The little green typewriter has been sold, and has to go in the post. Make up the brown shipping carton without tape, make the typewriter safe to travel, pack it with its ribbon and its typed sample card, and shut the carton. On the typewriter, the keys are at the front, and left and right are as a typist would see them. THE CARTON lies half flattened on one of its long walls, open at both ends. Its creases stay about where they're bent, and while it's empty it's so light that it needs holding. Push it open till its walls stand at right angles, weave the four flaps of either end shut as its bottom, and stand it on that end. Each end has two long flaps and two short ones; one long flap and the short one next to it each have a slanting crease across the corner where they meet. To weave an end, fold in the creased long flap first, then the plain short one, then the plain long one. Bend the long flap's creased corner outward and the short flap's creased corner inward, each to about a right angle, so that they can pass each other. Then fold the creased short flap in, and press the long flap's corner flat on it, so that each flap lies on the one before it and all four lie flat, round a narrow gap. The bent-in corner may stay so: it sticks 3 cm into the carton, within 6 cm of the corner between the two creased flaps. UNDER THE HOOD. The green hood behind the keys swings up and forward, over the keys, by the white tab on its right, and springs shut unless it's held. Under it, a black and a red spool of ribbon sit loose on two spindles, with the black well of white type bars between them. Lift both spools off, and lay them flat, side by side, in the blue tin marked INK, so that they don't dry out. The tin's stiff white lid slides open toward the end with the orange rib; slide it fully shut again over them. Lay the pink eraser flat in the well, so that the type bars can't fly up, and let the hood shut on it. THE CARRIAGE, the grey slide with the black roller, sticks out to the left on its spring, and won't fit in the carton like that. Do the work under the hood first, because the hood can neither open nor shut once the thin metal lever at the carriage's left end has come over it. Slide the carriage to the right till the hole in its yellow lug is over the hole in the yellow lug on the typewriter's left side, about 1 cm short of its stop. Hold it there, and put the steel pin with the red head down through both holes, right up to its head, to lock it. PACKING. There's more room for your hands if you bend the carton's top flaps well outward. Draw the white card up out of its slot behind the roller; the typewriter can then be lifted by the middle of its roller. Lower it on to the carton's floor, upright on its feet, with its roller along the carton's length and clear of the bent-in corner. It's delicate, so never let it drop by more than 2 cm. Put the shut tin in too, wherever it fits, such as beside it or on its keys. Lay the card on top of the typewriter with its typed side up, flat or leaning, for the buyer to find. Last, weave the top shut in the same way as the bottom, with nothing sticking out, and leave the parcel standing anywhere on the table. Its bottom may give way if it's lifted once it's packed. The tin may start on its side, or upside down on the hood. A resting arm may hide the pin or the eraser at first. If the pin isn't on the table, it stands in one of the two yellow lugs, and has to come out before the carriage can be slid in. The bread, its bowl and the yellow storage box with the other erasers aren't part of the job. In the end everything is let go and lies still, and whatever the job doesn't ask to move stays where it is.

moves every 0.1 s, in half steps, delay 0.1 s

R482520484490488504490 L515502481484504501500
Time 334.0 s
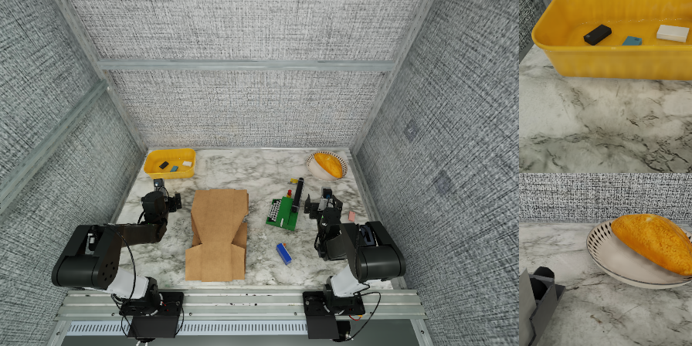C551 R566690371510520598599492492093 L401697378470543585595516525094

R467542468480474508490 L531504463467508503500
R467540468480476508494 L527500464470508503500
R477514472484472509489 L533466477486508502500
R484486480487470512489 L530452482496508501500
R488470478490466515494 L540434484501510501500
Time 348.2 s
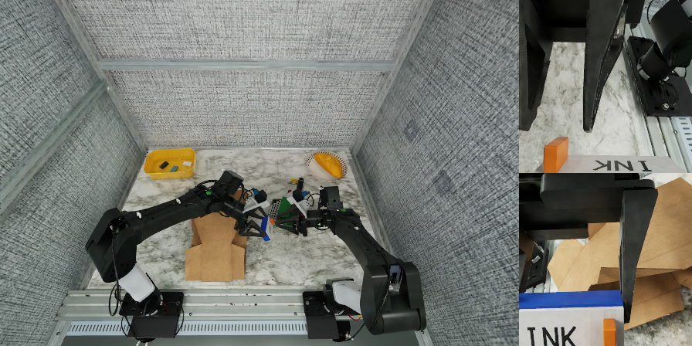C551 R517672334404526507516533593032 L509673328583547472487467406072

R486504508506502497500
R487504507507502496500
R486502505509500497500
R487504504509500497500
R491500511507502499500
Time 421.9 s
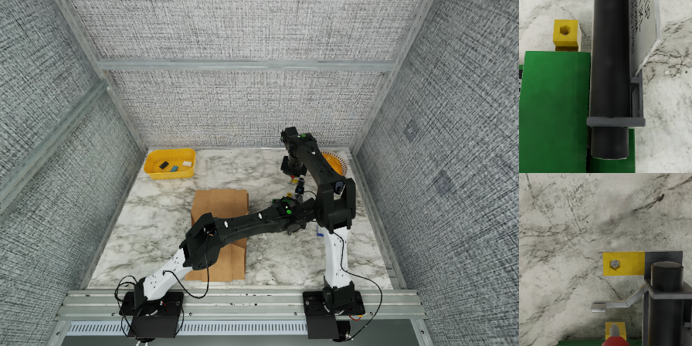C551 R540687396506597523596501472014 L537700357517578560596500473032

R503498509501498499490 L508534517496502504500
R501496510 L505534514494502505500
R501494510 L507532513494504505500
R504492510504500499490 L507532513496504504500
R502492511 L503532506494504505500
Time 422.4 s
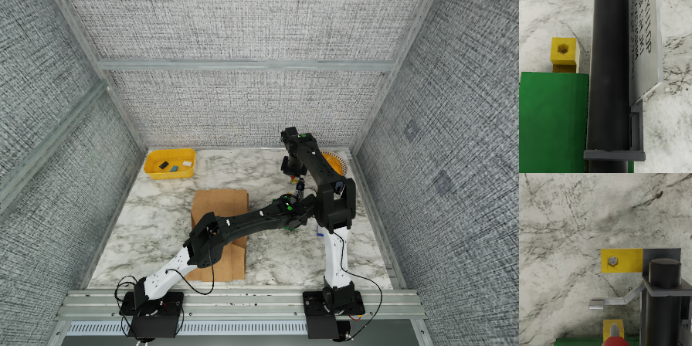C551 R540687396506597523596500472014 L539700361517578561596500473032

R502492511 L503532500494504505500
R504492510 L504532499493504504500
R503492509 L503532497493504504500
R503492509 L503532497494504505500
R503492509 L503532497494504505500
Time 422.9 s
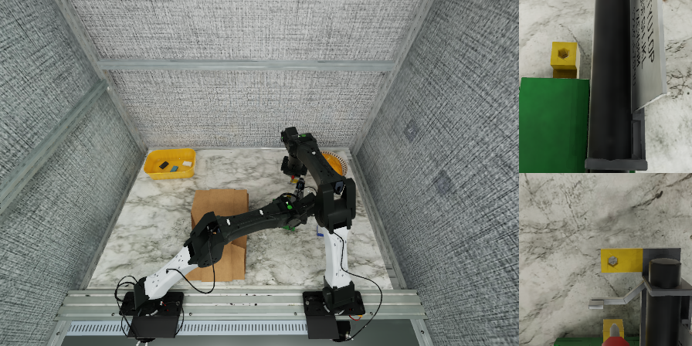C551 R540687396506597523596501472014 L539701361517578560596500473032

R503494509 L500528497494502505500
R503498506 L499518499
R504502502 L499504499
R504504499 L500496500
R504506499 L501494501
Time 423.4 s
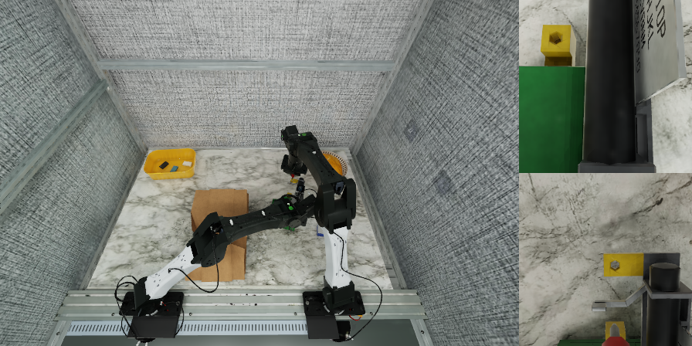C551 R540686397506597524596501472014 L539705361516580558596502472032

R501506499 L503494500
R501506499 L503494500
R500506497
R500506497
R500504497
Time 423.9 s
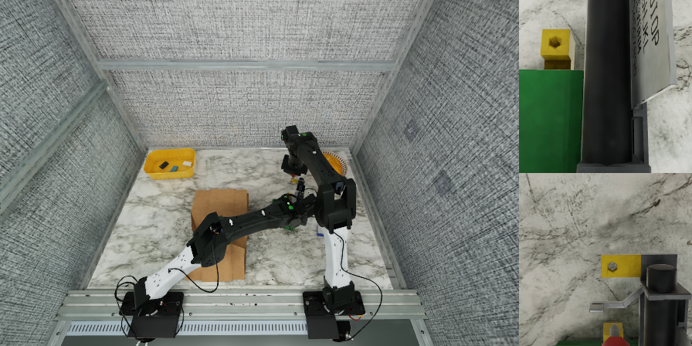C551 R541686397507597524596501472014 L539704361516580558596501472032

R500504497
R499504499 L499502499500500500479
R499504499 L500502500501500499479
R499504499 L500502500500500500488
R499504499 L501502499501500499491
R500504500 L500502500500500500491
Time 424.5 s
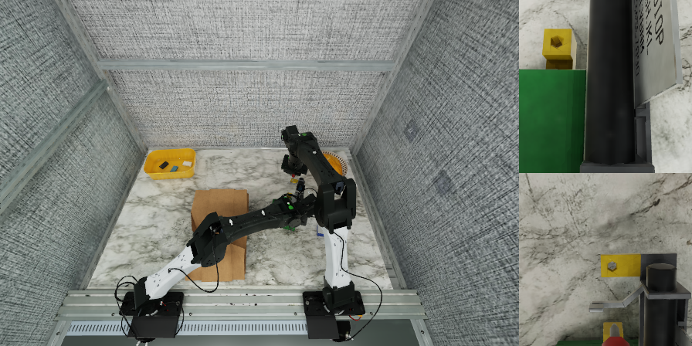C551 R541686397507597524596500472014 L539704361516580558596501472021

R500504500 L501502499500502500491
R500504500 L500510500
R500504500 L501520499
L503508483504500496490
L507494469504500493490
L497496456
L490496446
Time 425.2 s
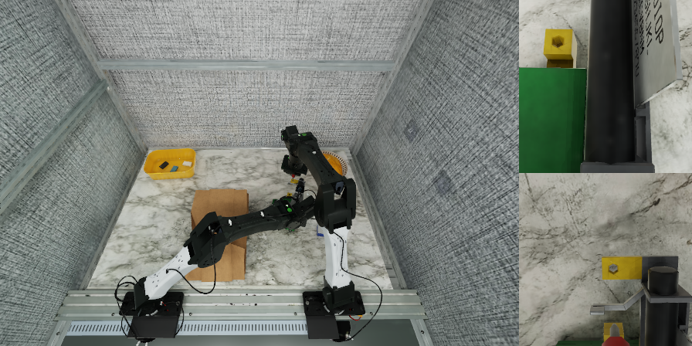C551 R541686397507597524596500472014 L538704359517578561596500472021

L485498437
L490498452
L495496472
L500496486
L502496487
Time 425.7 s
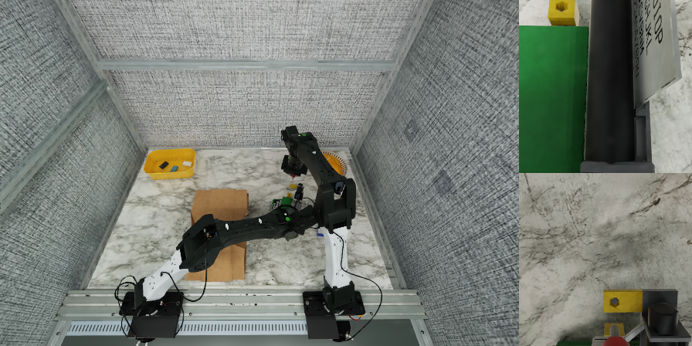C551 R541686397507597524596500472014 L536704353518577561596500472021

L502496487
L502496487
L500496489
L500496489
L502496490
L502498493
L502498496
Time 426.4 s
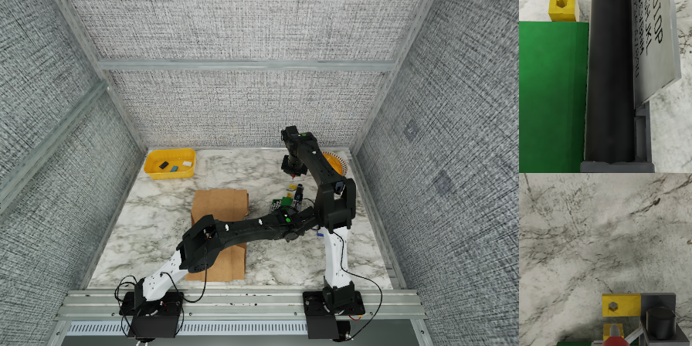C551 R541686397507597524596500472014 L536704352517577561596500473021

L503496497
L501496499
L503496500
L503496500
L503496500
L503496500
L503496500
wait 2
R488494490504500502490 L499504499496502501490
R475490477510500502490 L497512497493502504490
R473490460508498503490 L496508487494502503490
R474472453511498503490 L496500476497500500490
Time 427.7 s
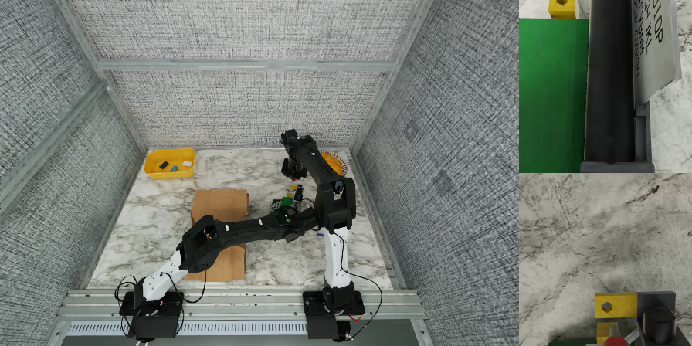C551 R541692392508598518596497472014 L536704351517578561596500473021

R474458472518498505490 L491502462
R479464487518500505490 L485504449
R483480500517502503490 L482504446
R486492502514504503490 L484504454499502501490
R486492502514502503490 L487506463
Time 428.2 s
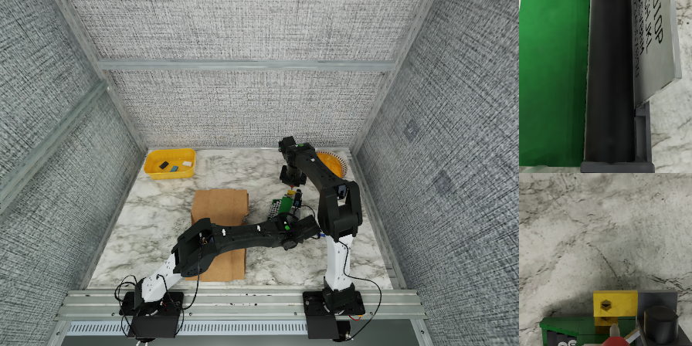C551 R539693386507598521596498473014 L534704343517578560596500473021

R486480505515502505490 L494506479
R486476505515502505490 L496506490
R487474504514502503490 L497508497
R487478501511500503490 L499508499498502504490
R487480498510500502490 L497510500
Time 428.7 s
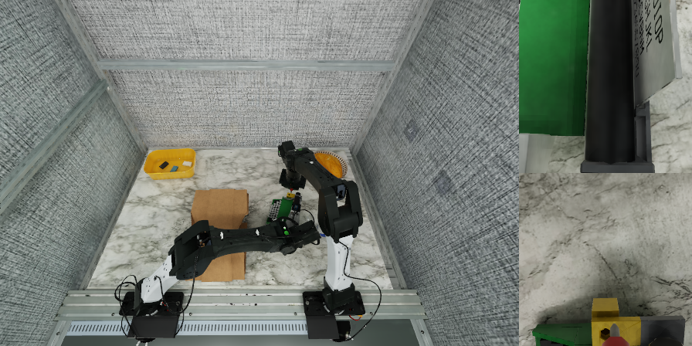C551 R539696386507598521596499472014 L533704341517578560596500473021

R489482497508500503490 L499510501
R487484495508500503490 L499510501
R489486494507500502490 L499512501
R489486494507500502490 L499512501
R489486497506500503490 L499512501
